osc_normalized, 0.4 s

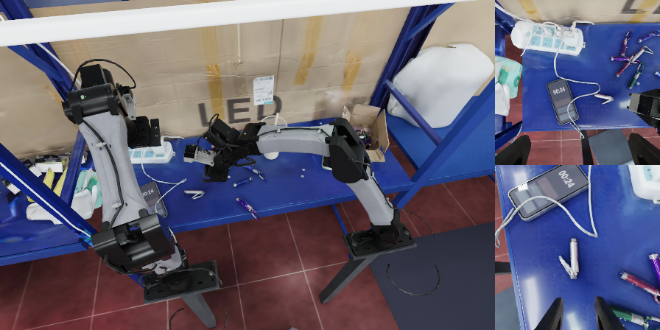R 283 195 105, 17 57 -80, 96 -27 2, 32. L 273 346 310, 49 -2 -87, -2 -100 1, 92. Camera -248 159 815, 61 -12 -79, -19 -98 -1

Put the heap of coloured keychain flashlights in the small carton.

[0.087, 0.157, -0.055, 0.005, -0.004, 0.002, 0.30, 0.000, 0.000, 0.000, 0.000, 0.000, 0.000, -1.00]
